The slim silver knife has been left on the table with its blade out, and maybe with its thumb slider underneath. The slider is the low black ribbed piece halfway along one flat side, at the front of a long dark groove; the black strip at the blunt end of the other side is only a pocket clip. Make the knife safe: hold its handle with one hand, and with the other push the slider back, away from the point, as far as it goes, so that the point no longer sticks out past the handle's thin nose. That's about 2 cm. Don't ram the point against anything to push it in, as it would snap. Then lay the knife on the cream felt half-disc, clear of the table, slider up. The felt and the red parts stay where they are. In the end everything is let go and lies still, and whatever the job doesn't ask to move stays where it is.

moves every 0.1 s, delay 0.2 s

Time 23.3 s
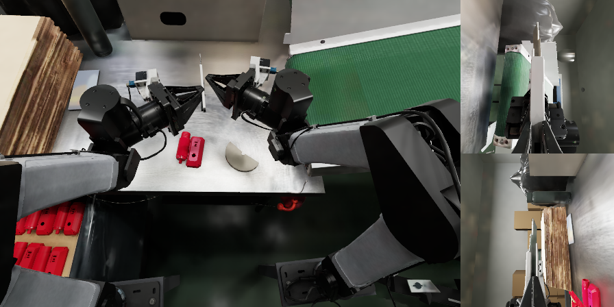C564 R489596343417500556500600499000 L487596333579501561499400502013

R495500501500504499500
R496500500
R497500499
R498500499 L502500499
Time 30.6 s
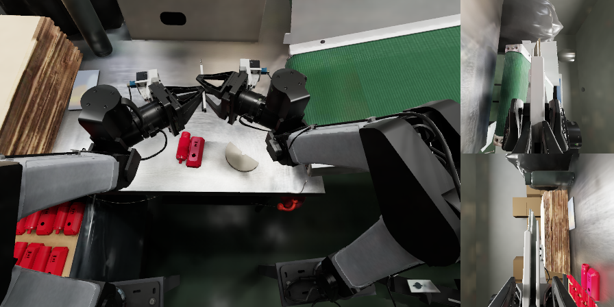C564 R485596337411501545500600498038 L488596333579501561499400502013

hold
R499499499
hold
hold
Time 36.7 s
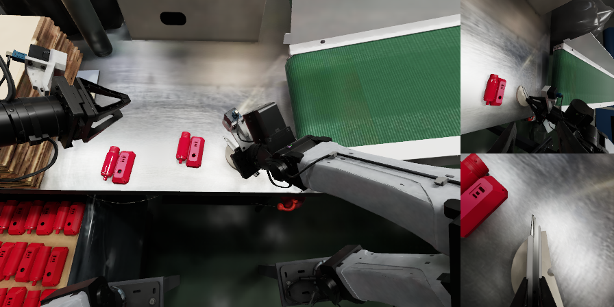C564 R510637314467585541579501561012 L455585312564551558558419507044

R498506505502502502490
R499506503
R500503503
R500501503
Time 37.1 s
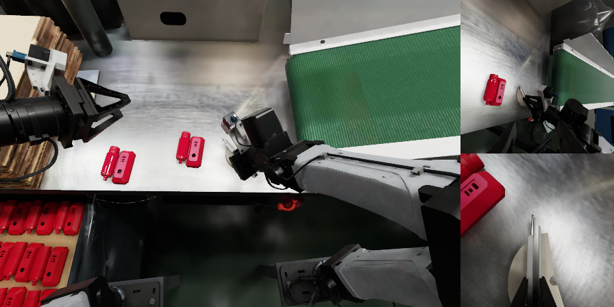C564 R509640315467584543579500561012 L455585312564551558558419507044

R500501502500502501531
R501501501500502501531
R501501500499502500524
hold
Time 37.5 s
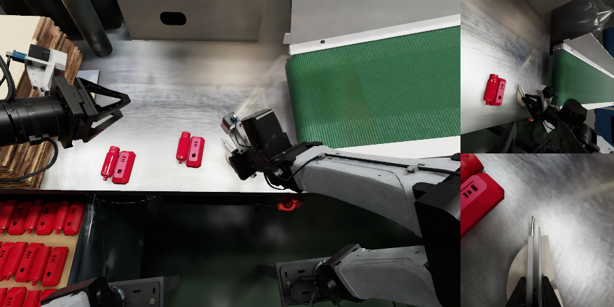C564 R508641315466583544579500561018 L455585312564551558558419507044

hold
hold
hold
R502494498
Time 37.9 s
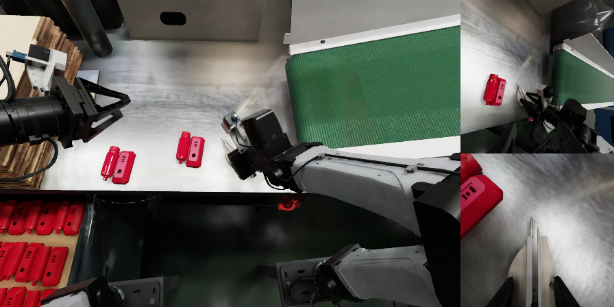C564 R508641316466583544580501560042 L455585312564551558558419507044

R503487497
R504480495
R504473495
R504460495
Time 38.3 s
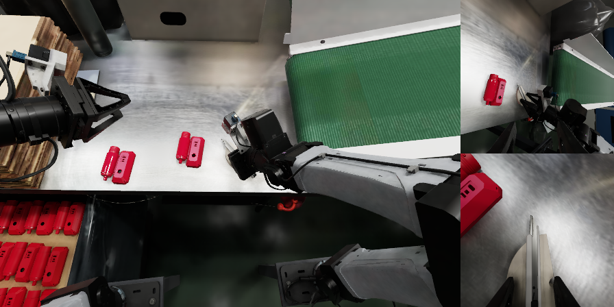C564 R509641315467584544580501560042 L455585312564551558558419507044

R505450494
R508444491
R510442488
R509461489
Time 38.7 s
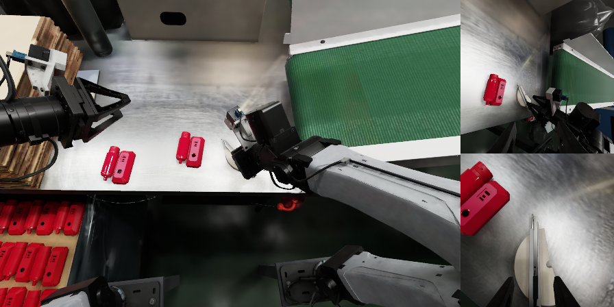C564 R510630313467584544580501560042 L455585312564551558558419507044

R507479490
R505495492
R503496495
R501493499
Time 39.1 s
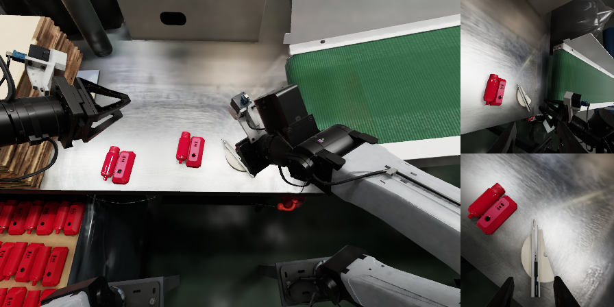C564 R512619311466583544580501560042 L455585312564551558558419507044

R500492501
R499491502
R498491503503500502500
R499492503503500502500
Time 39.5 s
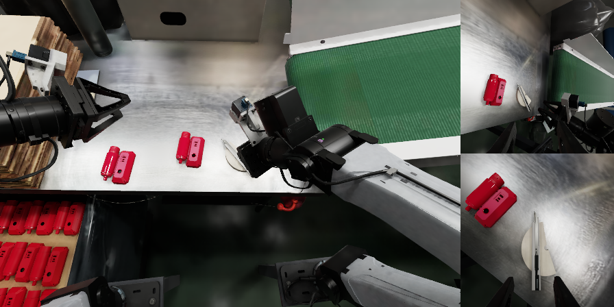C564 R513620309468585542580501560042 L455585312564551558558419507044

R499495502
R499498502
R500499502
R499499502
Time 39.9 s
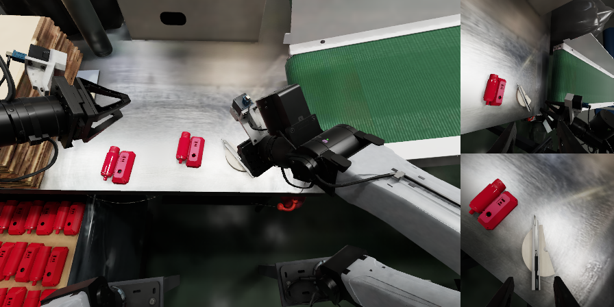C564 R513618309467584543580501560042 L455585312564551558558419507044

R499500502
R499500502
hold
hold
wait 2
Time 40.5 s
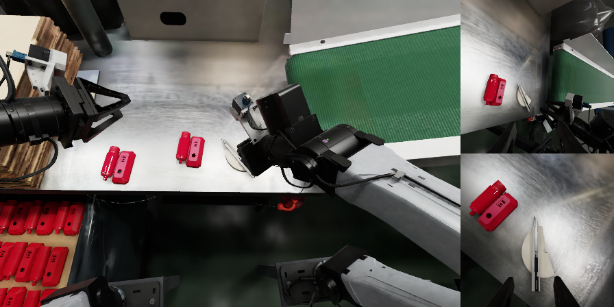C564 R512618310467583544580501560042 L455585313564551558558419507044

hold
hold
hold
hold
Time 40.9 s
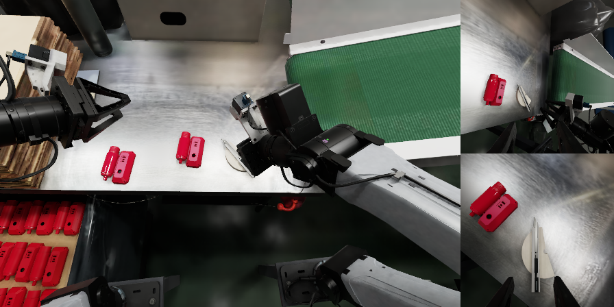C564 R512618310466583544580501560042 L455585313564551558558419507044

hold
hold
hold
hold
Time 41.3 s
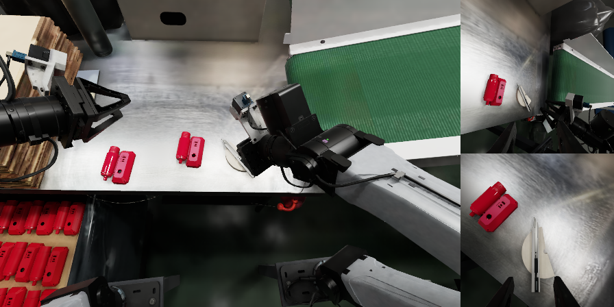C564 R512618310466583544580501560042 L455585313564551558558419507044

hold
hold
hold
hold
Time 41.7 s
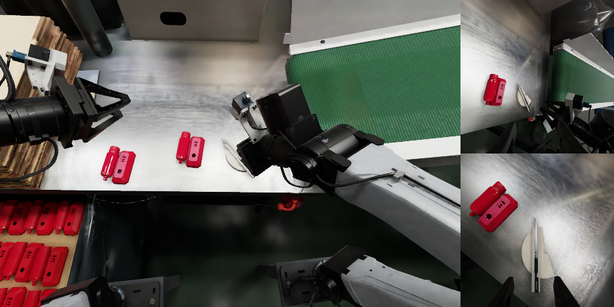C564 R512618310466583544580501560042 L455585313564551558558419507044

done
